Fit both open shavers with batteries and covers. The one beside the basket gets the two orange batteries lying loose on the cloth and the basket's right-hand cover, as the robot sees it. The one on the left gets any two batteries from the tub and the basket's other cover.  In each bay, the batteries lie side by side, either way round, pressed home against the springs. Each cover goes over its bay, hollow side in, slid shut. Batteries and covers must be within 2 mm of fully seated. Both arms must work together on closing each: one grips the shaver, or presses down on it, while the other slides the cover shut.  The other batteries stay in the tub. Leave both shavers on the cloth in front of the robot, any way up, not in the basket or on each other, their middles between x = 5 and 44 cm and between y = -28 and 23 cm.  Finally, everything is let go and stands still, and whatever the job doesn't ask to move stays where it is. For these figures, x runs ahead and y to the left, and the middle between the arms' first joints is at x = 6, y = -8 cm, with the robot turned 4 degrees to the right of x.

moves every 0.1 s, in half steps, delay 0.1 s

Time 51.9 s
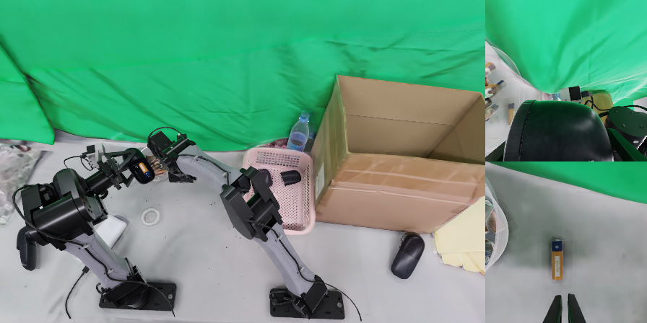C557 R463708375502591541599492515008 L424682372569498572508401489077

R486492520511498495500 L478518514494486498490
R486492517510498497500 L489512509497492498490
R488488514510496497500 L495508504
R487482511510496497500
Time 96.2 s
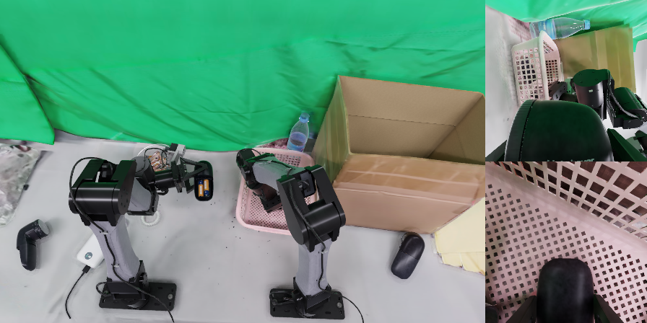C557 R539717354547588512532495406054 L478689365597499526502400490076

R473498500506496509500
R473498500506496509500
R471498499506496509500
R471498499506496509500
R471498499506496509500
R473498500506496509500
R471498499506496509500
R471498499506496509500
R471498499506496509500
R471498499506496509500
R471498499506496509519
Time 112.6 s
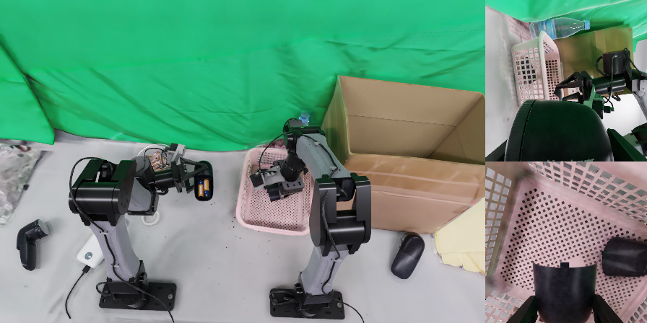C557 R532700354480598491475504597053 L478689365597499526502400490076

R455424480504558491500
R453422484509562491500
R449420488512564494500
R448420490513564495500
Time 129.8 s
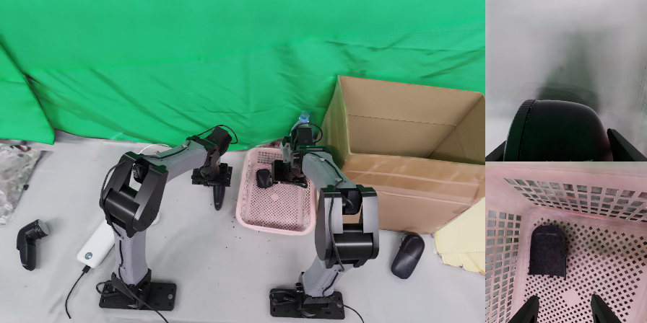C557 R536705371474591532597525506041 L482715370510598518599491493084

R491524509497498500494 L500482497
R489530509 L499464492
R489532509 L496446485
R486530510 L493426483
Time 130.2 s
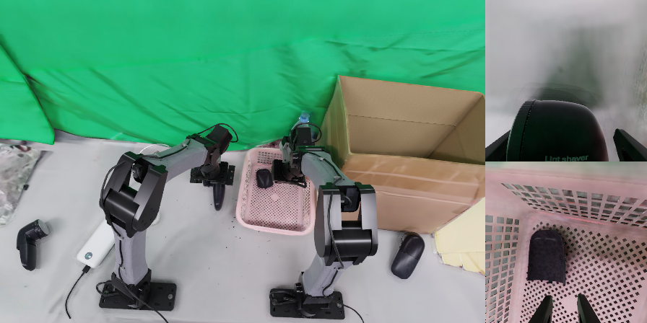C557 R536706372474591532597525506025 L482713371510598518599492493092

R487528511 L492412480
R489530509 L477402477502498497500
R489532509 L460404469501496498500
R489528505 L459424468
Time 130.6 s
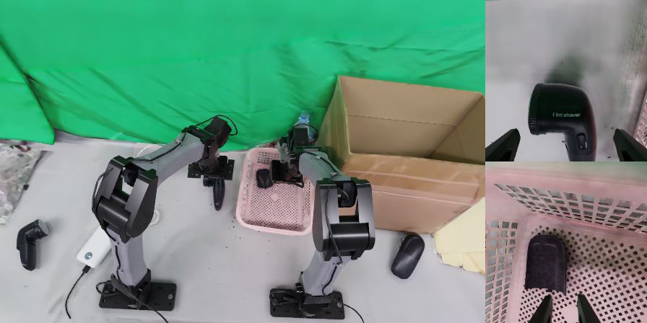C557 R535709374474591532596525507025 L481702369510598519599491494092

R489528502 L440444464497492500500
R490528500 L425460461496490502500
R490532500 L411468456496488502500
R492530497 L428484456495494504500
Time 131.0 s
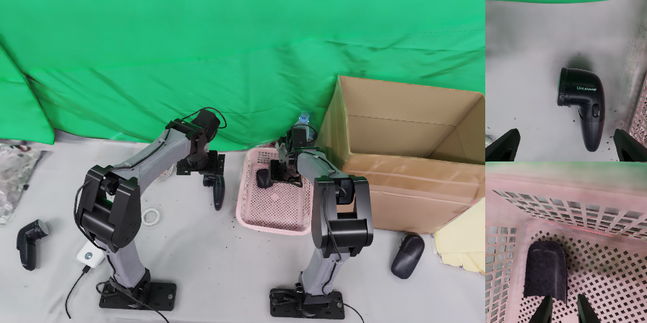C557 R534710375473591533596525508025 L473693367509598520600491500092

R491532496 L430490453493496503500
R491532496 L428492453493496503500
R489534495493500500500 L412488447493494503500
R491532491493500500500 L431488456496496502500
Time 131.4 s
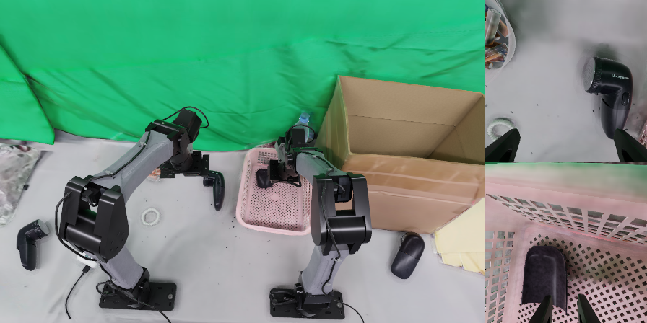C557 R533712376473590534596525508025 L462691363506598519599492507092

R493528490493500500500 L435488454496498502500
R495524489493500500500 L433492450493498503500
R494524488493500500500 L416490445493494503500
R494526488493500500500 L436492452494496501500
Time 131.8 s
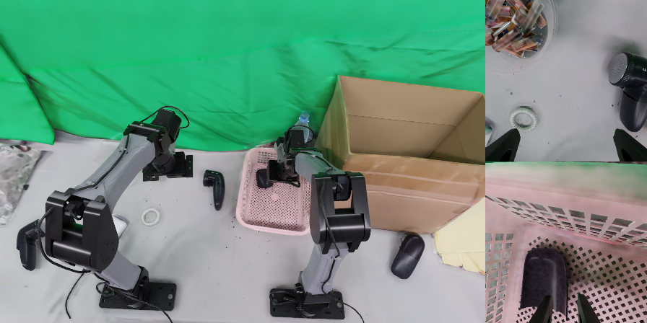C557 R533713377473590534596525508025 L451688359504598519599493513092

R495526487493500500500 L440492450494498501500
R495522487493500500500 L436494449493498500500
R499516487494502501500 L420494443492496501500
R500512490 L442494451493498500500
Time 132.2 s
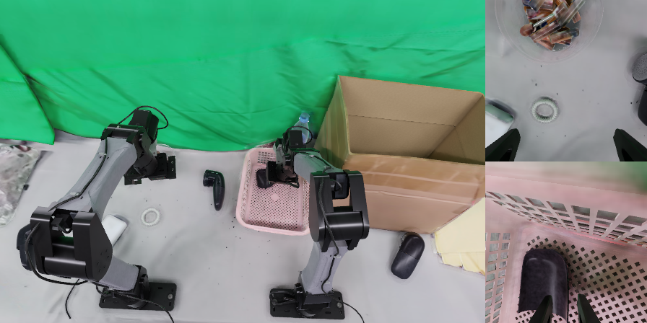C557 R532715376473591532596525508025 L439685355502598519598495520092

R500508493 L447496450493502500500
R501504496 L442498447493500500500
L427496443493496500500
L447498450494500498500
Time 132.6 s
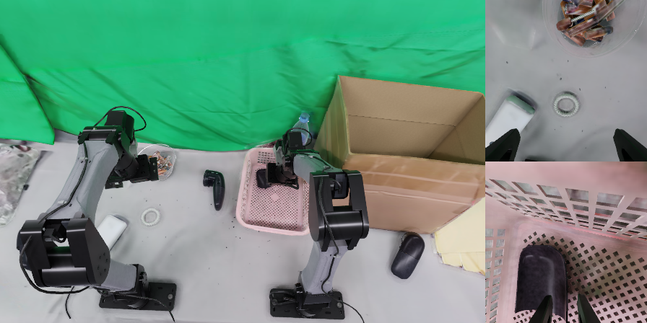C557 R532716375474591531596525507025 L427683351499598518596497526092

L450500452494502498500
L445502453493502495500
L432500451495496497500
L455500460496500495500
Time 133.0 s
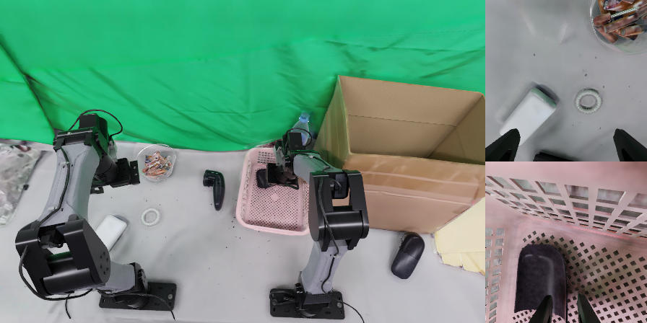C557 R532716375474591531596525507025 L415682346496599515595498532092

L459498464499502494500
L453498466499502494500
L433498462499496494500
L454498475500500493500
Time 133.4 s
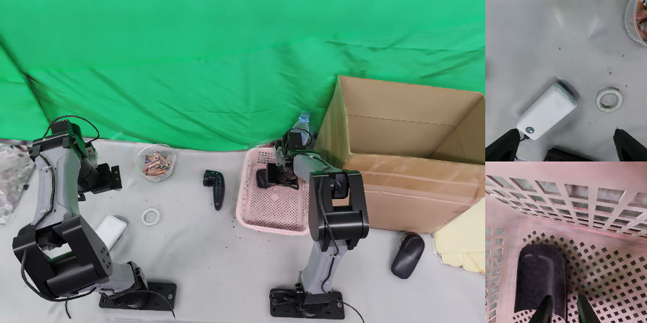C557 R532716375474591531596525507025 L404682340495599513592499538092

L455500480500502493500
L451506480499502492500
L435506474500498493500
L453504479500500493500
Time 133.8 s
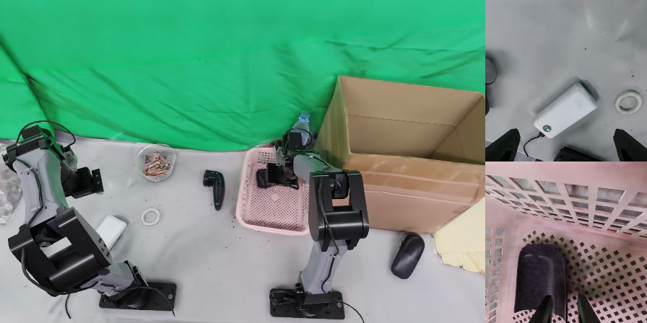C557 R532716375474591531596525507025 L393682336495599512590500544092

L454504482500502493500
L448502483503502492500
L433504477503496492500
L454506482503498492500
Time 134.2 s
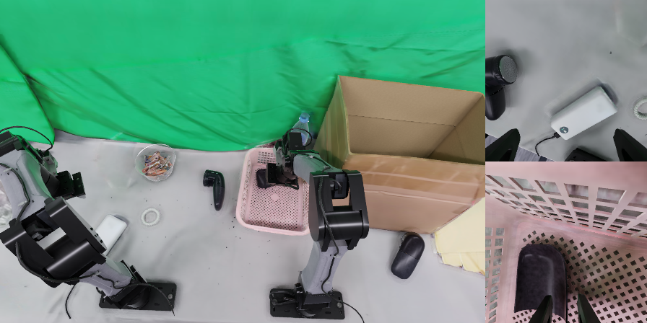C557 R532716375474591531596525507025 L381682333494599510587500549092

L456506483503500492500
L450504484503500492500
L432504478502496494500
L453506484502498494500
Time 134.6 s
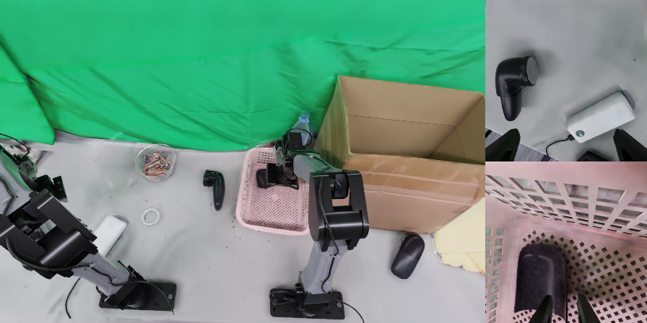C557 R532716375474591531596525507025 L370683329494599509585500553092

L457514481501498491500
L452518481501498491500
L445520478500496493500
L455534480502498494500
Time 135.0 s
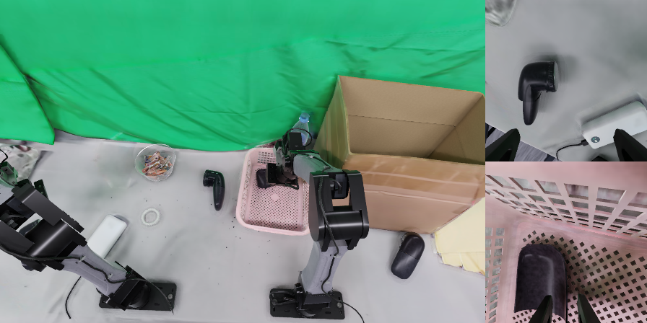C557 R532716375474591531596525507025 L360684326494599508581500558092

L470542486502504494500
L475542494505506496500
L477544498505506496500
L481542499506506499500
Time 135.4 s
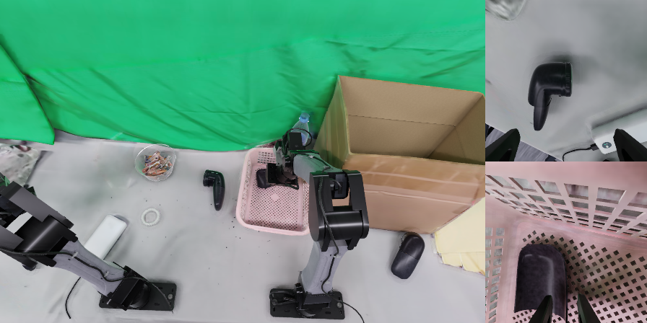C557 R532716375474591531596525507025 L354689323497600506580499560092

L487540501507506497500
L493538500507506497500
L496538499505504496500
L498540499503504495500
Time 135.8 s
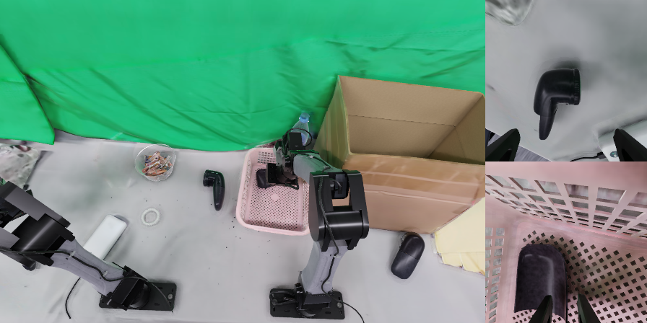C557 R532716375474591531596525507025 L351692322495600507581500559092

L497540500505504493500
L497538498505504493500
L500534497505504493500
L504528498505504496500
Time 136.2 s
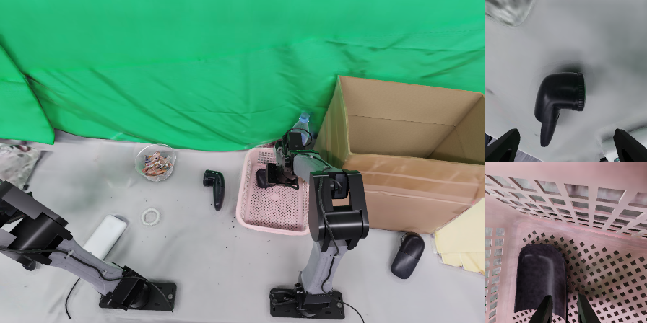C557 R532716375474591531596525507025 L350695322496600507580500559092

L507524500505506496500
L509522501506504495500
L509518501505504496500
L509516501505504496500
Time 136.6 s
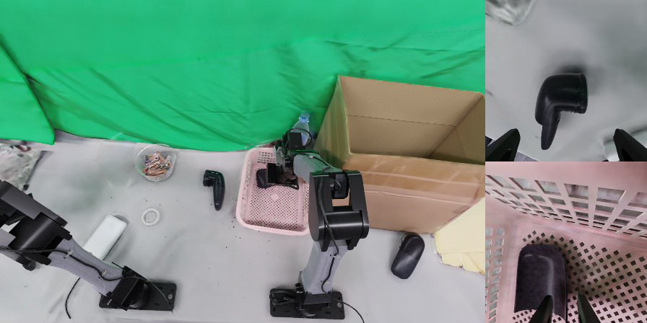C557 R532716375474591531596525507025 L350696322496600507581500559092

L507512500505504496500
L503504502
hold
hold
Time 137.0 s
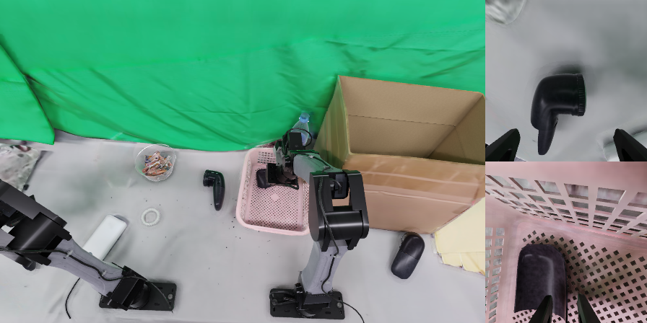C557 R532716375474591531596525507025 L350698322497600509582497558092

hold
hold
hold
R500500500500500500475 L493514493500496500500
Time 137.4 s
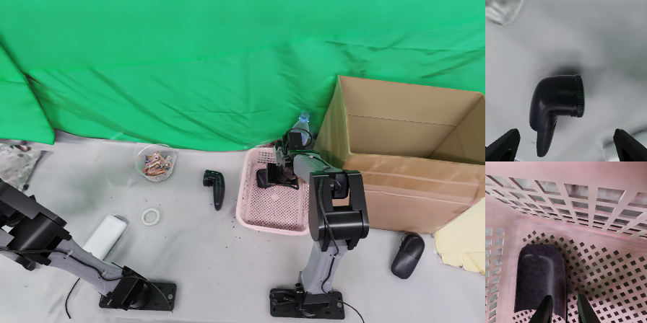C557 R532716375474591531596525507025 L351698322498600509582496557092

R500500500500500500475 L486528485500492500500
R500500500500500500492 L484538484500492503500
L482542487500492503500
L487542498
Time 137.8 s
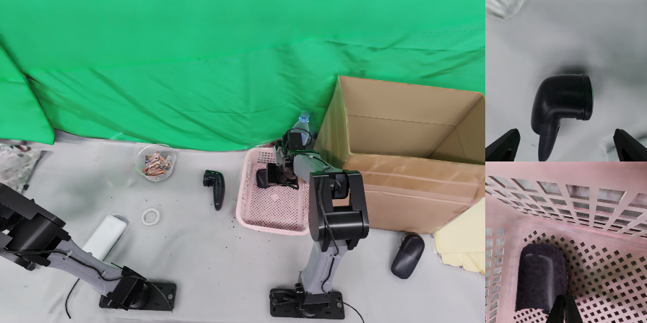C557 R532716375473591531596526507004 L350701320497600509580496559092

R500500500 L487540505
R500482500 L490542507
R500464500 L493544507
R500434500 L494542508
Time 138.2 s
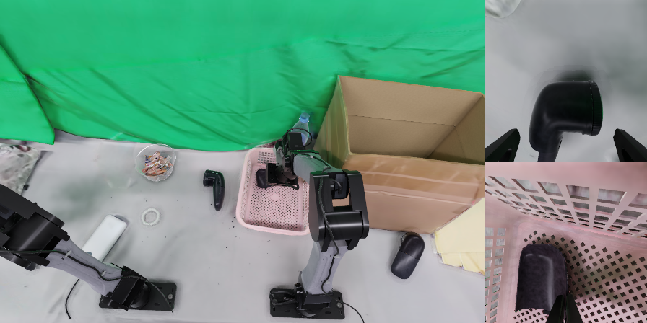C557 R532716375473591531596526507004 L349706320496599510580497560092

R500412503 L494538508
R500402507 L495534507
R499424504 L495524507
R500440497 L498522506
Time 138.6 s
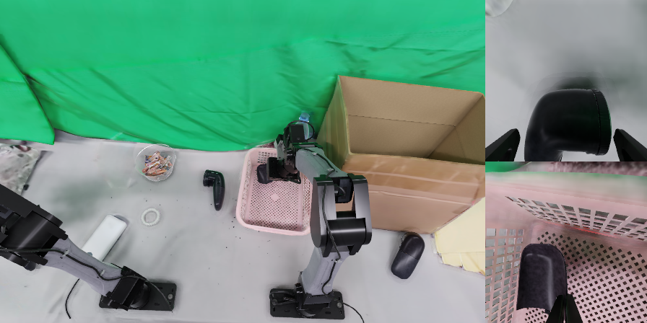C557 R532707376474591532596525507004 L348710320496599510580497560092

R500450493 L498522506
R500444497 L501524506
R499442502 L502524504
R498444503 L502522504
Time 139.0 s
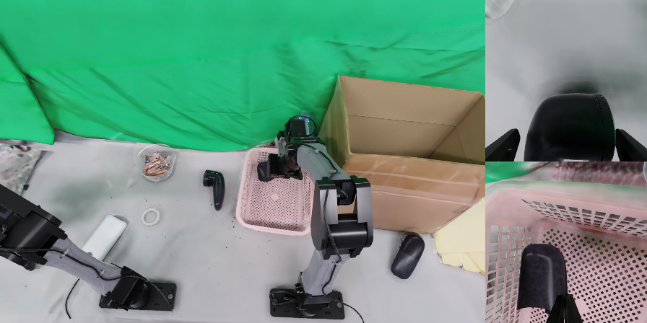C557 R532703375474592530596525507004 L348711320495599511580498560092

R499448502 L502520504
R499450502 L502520504
R499450502 L504522505
R499450502 L504522505
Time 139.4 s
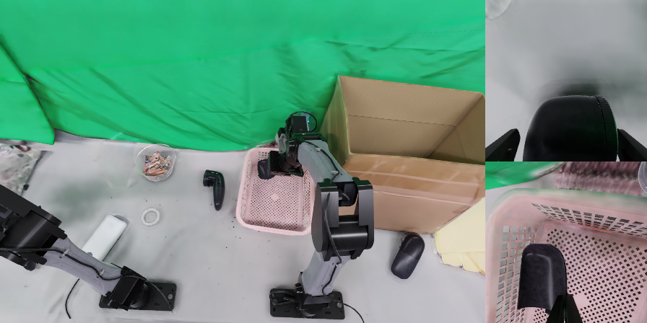C557 R532700375474592529596525507004 L348712320495599511580498560092

R498454503 L504520505
R498460503 L502518504
R498466503 L502516504
R498468503 L502516504
